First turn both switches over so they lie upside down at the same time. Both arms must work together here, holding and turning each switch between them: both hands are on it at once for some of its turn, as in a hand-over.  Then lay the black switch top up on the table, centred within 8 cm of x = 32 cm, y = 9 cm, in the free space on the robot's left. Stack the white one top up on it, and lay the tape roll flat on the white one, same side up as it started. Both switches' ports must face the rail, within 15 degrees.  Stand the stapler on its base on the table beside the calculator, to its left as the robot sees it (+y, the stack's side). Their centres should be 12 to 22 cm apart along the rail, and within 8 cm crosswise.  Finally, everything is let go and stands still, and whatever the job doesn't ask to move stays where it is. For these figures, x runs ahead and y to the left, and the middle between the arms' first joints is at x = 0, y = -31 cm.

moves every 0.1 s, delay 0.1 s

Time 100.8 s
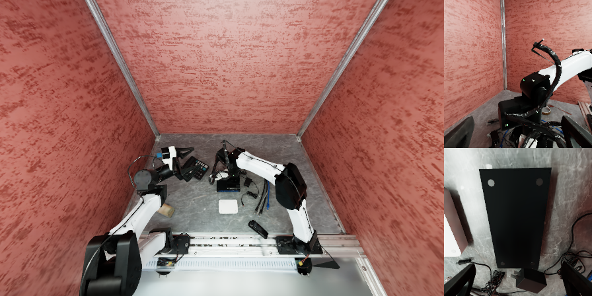C551 R519685337500600500502500600090 L478616333589479540540497409092

hold
R499510499500499501500
R498519499
R499528498500498501500
R499532498
R499530498
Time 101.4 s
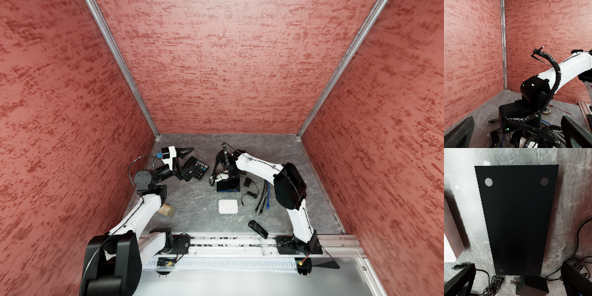C551 R520690337501600499501501600090 L478616333589479540540497409092

R498527499
R498522498500500501500
R498520498
R499516497
R500514496499500500500
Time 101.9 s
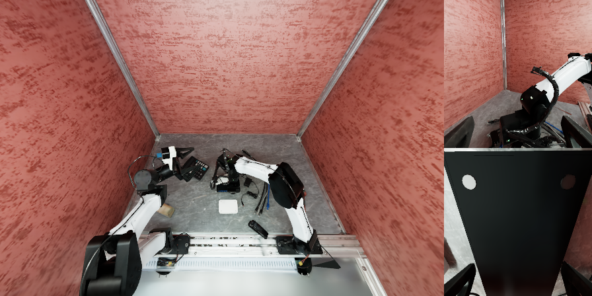C551 R520698336501600499501501600090 L478616333589479540540497409092

R500510496499500500462
R499507496499500500462
R500506496499500500479
R500505496499500500487
R500505496499500500487
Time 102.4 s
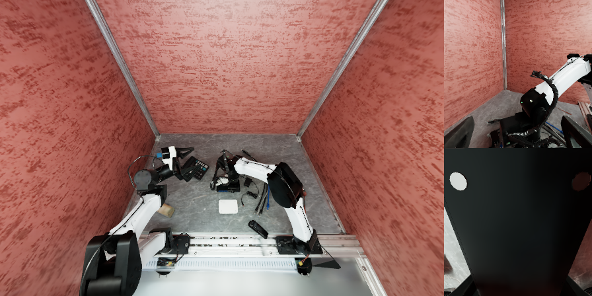C551 R520700336501600499501501600066 L478616333589479540540497409092

R500505496499500500487
R500505496
R500505496
R499499497
R500493497
R499478498500500502490
R499464499
R501451496501500508490 L506500495500503500500
R502439496502500514490 L511501490500506500500
R505436493503500519490 L522501481500511500500
R508440491503501522490 L531501473500516501500
R507453490502500520490 L531502472500516501500
